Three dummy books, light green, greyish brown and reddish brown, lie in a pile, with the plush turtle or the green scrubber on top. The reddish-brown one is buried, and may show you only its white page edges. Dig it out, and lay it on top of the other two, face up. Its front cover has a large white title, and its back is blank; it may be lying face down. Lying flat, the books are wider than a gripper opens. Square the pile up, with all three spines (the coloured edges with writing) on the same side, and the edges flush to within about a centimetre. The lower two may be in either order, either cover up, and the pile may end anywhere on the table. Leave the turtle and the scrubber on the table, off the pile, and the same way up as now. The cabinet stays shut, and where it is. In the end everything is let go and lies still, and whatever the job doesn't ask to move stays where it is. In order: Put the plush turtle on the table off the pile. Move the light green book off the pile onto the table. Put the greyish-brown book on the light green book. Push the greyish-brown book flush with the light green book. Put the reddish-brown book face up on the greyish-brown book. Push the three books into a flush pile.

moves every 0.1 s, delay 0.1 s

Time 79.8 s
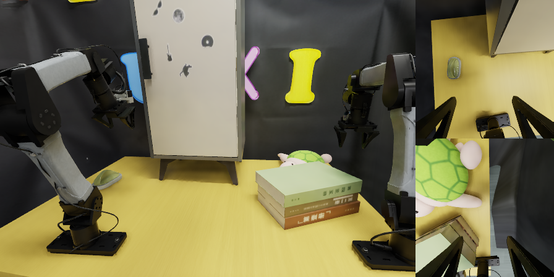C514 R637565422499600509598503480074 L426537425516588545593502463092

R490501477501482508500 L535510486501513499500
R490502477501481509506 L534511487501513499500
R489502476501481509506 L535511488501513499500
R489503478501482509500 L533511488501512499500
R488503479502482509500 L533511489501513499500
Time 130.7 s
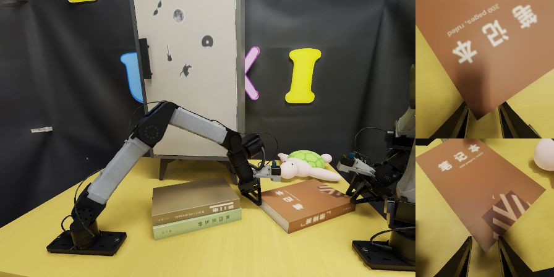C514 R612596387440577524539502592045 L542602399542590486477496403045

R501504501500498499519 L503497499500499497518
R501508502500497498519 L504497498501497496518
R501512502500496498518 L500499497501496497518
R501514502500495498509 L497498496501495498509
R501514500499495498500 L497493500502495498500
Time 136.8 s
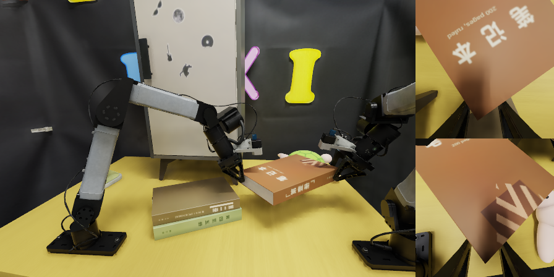C514 R595576391444579524529492595046 L524577396548587490483498401045

R433483484495498521500 L493470492499509483500
R438483482494498521500 L498470491498508483500
R437482480492498521500 L497469490498509483500
R435483479492497519500 L494471491497509483500
R440483479491496519500 L499471490497509483500
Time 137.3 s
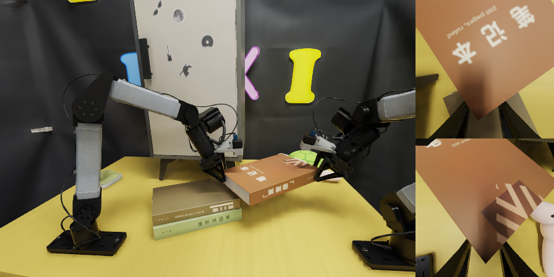C514 R579576391444579527531490595046 L508577397548587491482499402045

R440483478491496519500 L499471490497509482500
R437483478491495518500 L495471490497509483500
R441482478491495518500 L499471489497510483500
R441483478490495517500 L499471490496510482500
R438483480491495516500 L496473491496510482500
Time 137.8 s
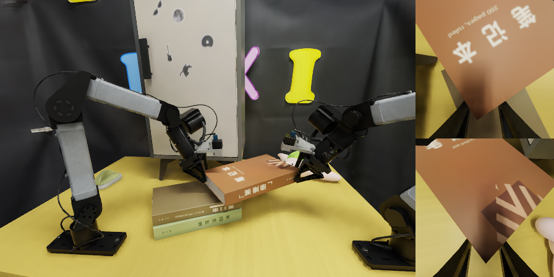C514 R563576390444578528535491593046 L492577399548587490481499402045

R441482481491494516500 L499473489496510482500
R441479482492495515500 L499472490497510482500
R437474484495495515500 L496473490497510482500
R440470487497494515500 L498474491497510482500
R438466489498494515500 L497475492497510482500
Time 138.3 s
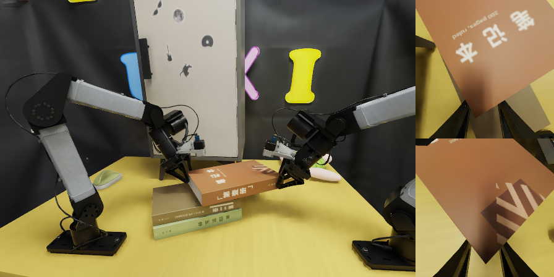C514 R549580388445580525539497592046 L479576399549586490480500402045

R435465491499494516500 L493477493497510482500
R438464491500494516500 L496479492496510483500
R437463491500495516500 L495479493497510482500
R433461492500495515500 L492481493497509482500
R437462492501494515500 L496481493497509482500
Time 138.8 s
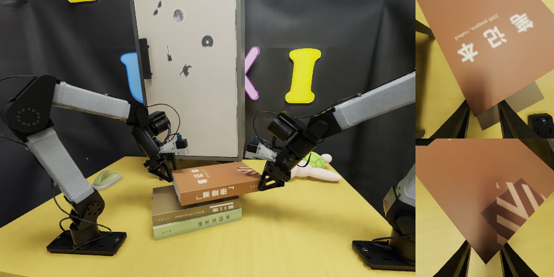C514 R534580387446580526540498591046 L464576400550586489480499402045

R436463493501495516500 L496482494498509482500
R433463493501496516500 L493484495498509481500
R441463493501495516500 L501484494497509481500
R452468494501495516500 L512490495498509481500
R458474494502495516500 L518495495498509481500
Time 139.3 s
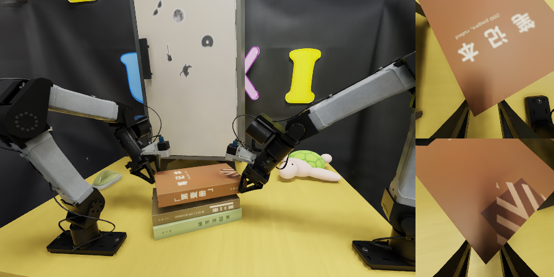C514 R523582387446580526542498591046 L453578400549586490479500402045

R465481494501495513500 L517501495497507484500
R473486494501496511500 L517502497498506487500
R479488493500496509500 L516501498498505489500
R482491493499497508500 L513501499498505491500
R485494492499497506500 L513500499497504491500
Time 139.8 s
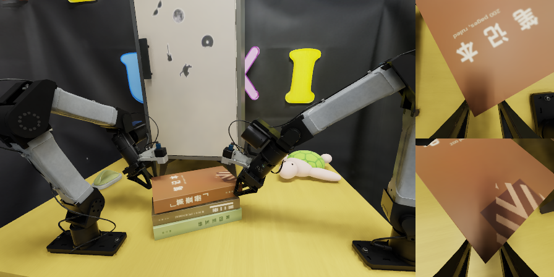C514 R521584388446579527542498591046 L450582401547588491478501402045

R487496492498497505514 L511499500498504492514
R489497492498497504500 L509499500497503493500
R492499492498497503496 L507499501497502494496
R495500493498498502490 L504501501498502496490
R497501492498498502504 L502502503498501496504
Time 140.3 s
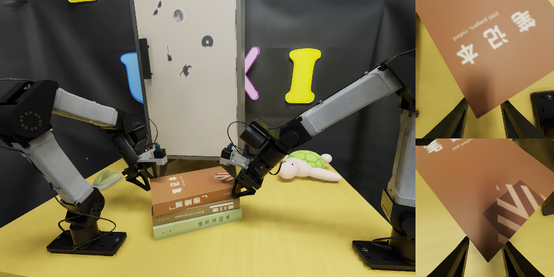C514 R519584387445579527542498591052 L450583401548587490477502403050

R499502490497498501508 L500502504498501497508
R501503491497499501500 L500502504498501498500
R502503493 L502503502
R502504493 L503502502
R502503493 L503502502
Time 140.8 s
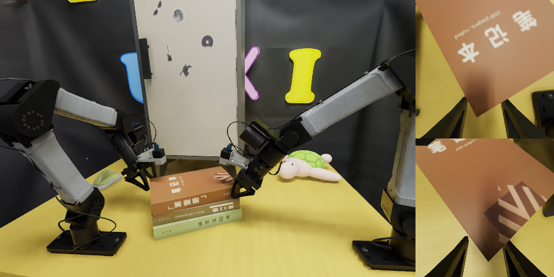C514 R519584387444578527541498591057 L449583402548587491477502403056

R502503493 L503502502
R502502495 L503502501
R501500497 L502500502
R501498500 L502499502
R500497501 L502498502
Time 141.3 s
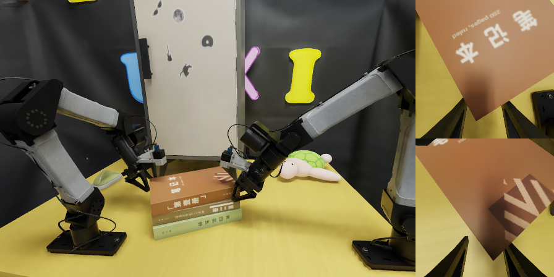C514 R519586384444579524540501592057 L450584401549586488476500403056

R500496501 L502498502
R500496501 L501498502
R500497501 L501498502
R500498501 L501498502
L501498502
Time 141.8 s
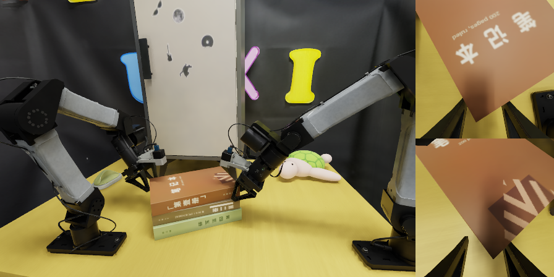C514 R519585384443579524540501592057 L450584401549586488476500403056

L501498502
L500498502
L500498502
R499497504501498500494 L503497500501499499494
R498495508501496501494 L506495498500497498494
R496493508501495502490 L508494497500497497491
R493490507501493502493 L511492495500496496493
R492490500500496503500 L512493495499499495495
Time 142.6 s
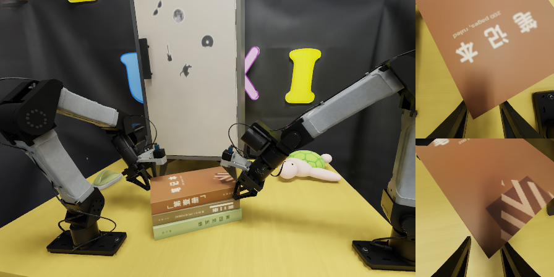C514 R520585386444579524539499592046 L450583402548587491478502402046

R490490494500498503500 L513494495498501495500
R490490493499499504500 L513495496497502495500
R492491492499500503500 L512496497498503496500
R493492490 L510496498498503496500
R494493491499499502500 L508497497498502496500
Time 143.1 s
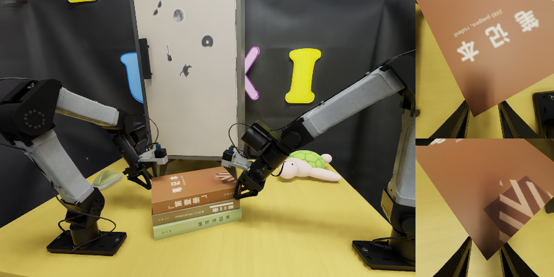C514 R521585385445580526542499591046 L450583403547588490478501403045

R494494493 L507497497499502497500
R494494496 L507497497499501497500
R494494497500498502500 L507497497499501497500
R494494497500498502500 L507497497499501497500
R494494497500498502500 L507497497499502497500
R494494497500498502500 L507497497499502497500
R494494497500498502500 L507497497499501497500
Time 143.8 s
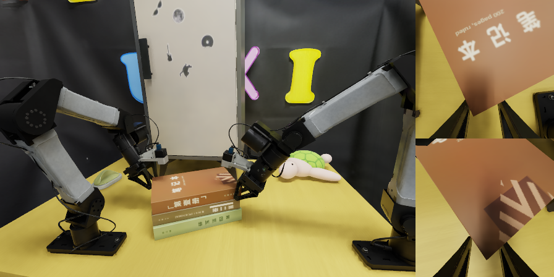C514 R521585384446580526542499591046 L451583403547588490477501403045

R495494498500498502505 L505497497499501497506
R496495500500498502505 L503497497499501497506
R498495501500498502512 L502497497499501497513
R500495503500498502510 L500498497499501497509
R500495504500499502505 L499498498
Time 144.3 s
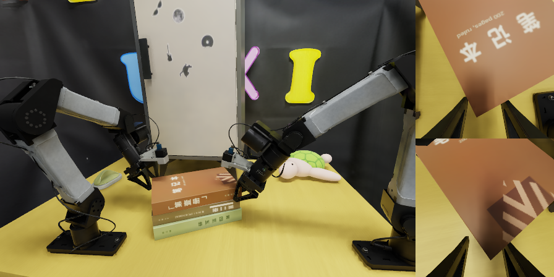C514 R520585383445580524541500591059 L451583402548587490476502403059

R500496504 L498499498
R501497504 L498499498
R501497505 L498499498
R501497505 L498499498
R500497503 L499499498
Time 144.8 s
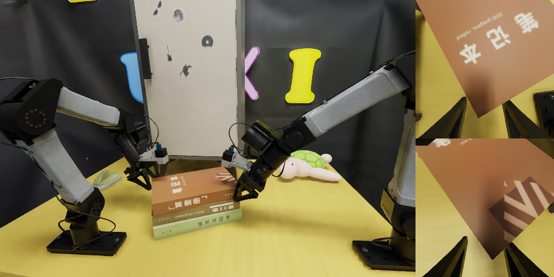C514 R520584383444579524540501592060 L451583402549587489475502403059

R500498502
R500499502
hold
hold
hold
